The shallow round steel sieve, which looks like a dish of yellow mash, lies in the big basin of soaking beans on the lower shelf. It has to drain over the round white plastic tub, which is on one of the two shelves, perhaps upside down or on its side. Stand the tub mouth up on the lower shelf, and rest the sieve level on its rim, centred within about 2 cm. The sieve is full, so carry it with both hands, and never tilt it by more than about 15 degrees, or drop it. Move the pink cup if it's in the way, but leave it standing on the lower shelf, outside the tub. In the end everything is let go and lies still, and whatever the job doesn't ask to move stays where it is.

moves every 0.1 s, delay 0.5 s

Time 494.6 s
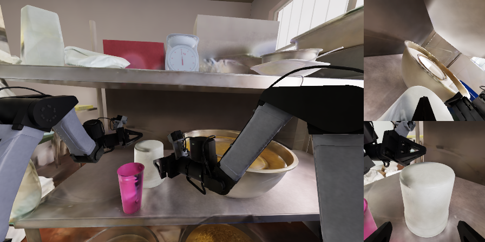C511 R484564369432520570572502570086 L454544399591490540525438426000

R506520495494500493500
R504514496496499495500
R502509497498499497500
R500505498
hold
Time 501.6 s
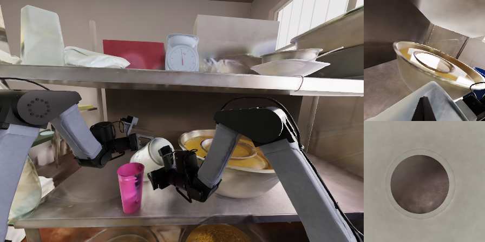C511 R474579380433524571573501568086 L470546388592493540535465413000

R501487495504501503500 L507498487498502501500
R501486495504501503500 L507498487498502500500
R501486496504501503500 L506498490
R500486498504501503500 L503499495
R500485500503500503500 L500499498
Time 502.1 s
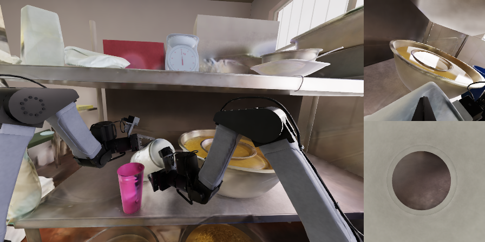C511 R474579379433524571573501568086 L470546387592494540535465413000

R499485501503500503500
R498486501503500502500
R498486501503500502500
R498487501502499502500
R498489500502499502500
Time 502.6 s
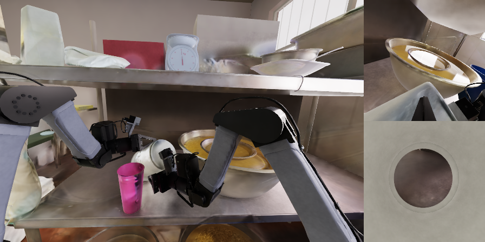C511 R475580378434523572574501568086 L472546385592495538534464413000

R497491500 L500502500
R497492500 L500504501
R497492501 L500504501
R498493500 L500504501
R498493500 L500504501
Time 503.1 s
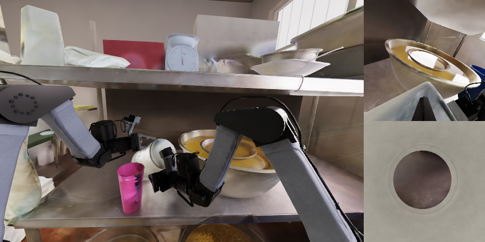C511 R475579378435522573574501567086 L472544384592494538534465413000

R497494500 L500505501
R497494500 L500505501
R498495500 L500505501
R498495500 L500505501
R498495500 L500505501
R498495500 L500505501
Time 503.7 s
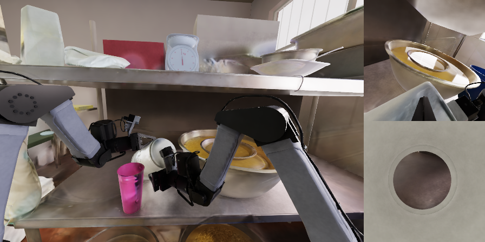C511 R475578378435522573574501567086 L472544384592494539534466413000

R498495500 L500505501
R498495501 L500505501
R498495500 L500505500
R498495500 L500505500
R498495500 L500504500
R498495500 L501504500
R498495500 L501503500
R498495500 L501503500
R498495501 L501502500
R498495500 L501502500
R498495501 L501502500
R498495501 L501502500
R498495500 L501502500
R498495501 L501502500
R498495501
R500496499502499502500 L501501499
R503497497503500503500
R507499494503500503500 L500500500499501501500
R511501491503500503500 L500499500
R517506487501500502500 L499498501
R521513484499500500500 L498497503
R525522480496501496500 L497495503
R527532478492501493500 L497493503
R529542476488502489500 L499490502503501500500
